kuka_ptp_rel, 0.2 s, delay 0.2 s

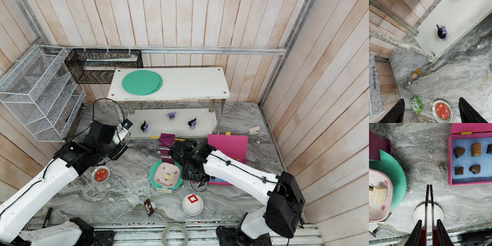R joints 50 85 68 -67 13 57, 204 -120 144, 23 -7 -97, -14 -99 4, 19. L joints -29 68 63 -43 -21 22, 315 198 244, 72 0 -69, -47 -73 -49, 69. Camera -118 -57 882, 63 -2 -78, -2 -100 1

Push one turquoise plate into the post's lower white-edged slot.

R: PTP_REL {A1 -6.57, A2 -0.97, A3 -2.41, A4 2.02, A5 -2.23, A6 -8.62}
R: GRIP(13.1)
L: PTP_REL {A1 -1.20, A2 0.53, A3 0.24, A4 2.76, A5 -1.67, A6 3.95}
L: GRIP(69.5)
